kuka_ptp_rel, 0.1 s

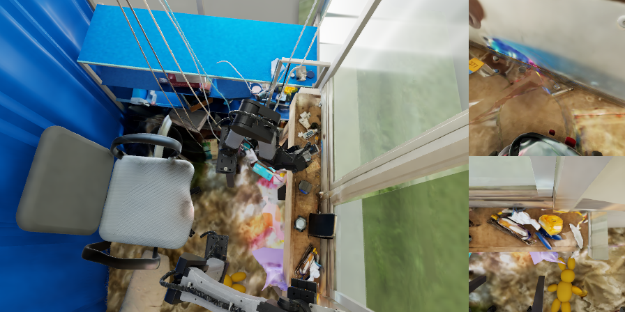R joints -12 77 98 -84 -6 -11, 274 -274 575, 45 0 -89, 0 -100 -1, 93. L joints -16 100 20 38 -34 -26, 337 233 277, 74 37 -56, 44 -90 -2, 58. Camera 63 -113 1335, -3 29 -96, 99 11 0

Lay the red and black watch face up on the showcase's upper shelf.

L: PTP_REL {A1 0.51, A2 -6.06, A3 0.18, A4 -6.90, A5 -0.51, A6 -1.18}
L: GRIP(16.8)
